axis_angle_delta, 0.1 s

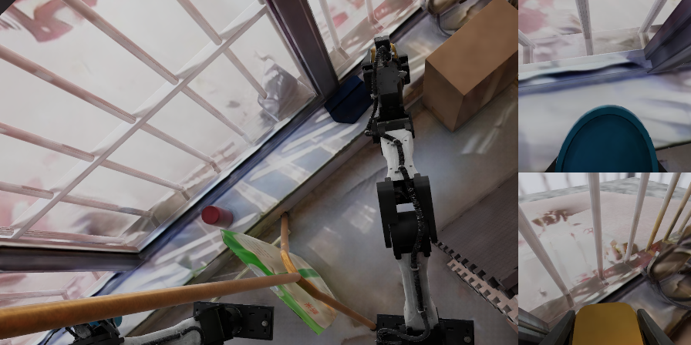R 657 -139 212, 93 12 -36, 13 -99 0, 57. L -35 620 105, 52 29 -80, 54 -84 5, 54. Camera 154 -202 1429, 16 28 -95, 4 -96 -28

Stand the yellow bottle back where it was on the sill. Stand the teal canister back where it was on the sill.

right position: -1.3 0.8 8.4; rotation: 0.03 -0.79 0.61 4.7; gripper: 4.2
left position: 5.3 -7.6 2.0; rotation: 0.31 -0.06 -0.95 10.9; gripper: 3.6
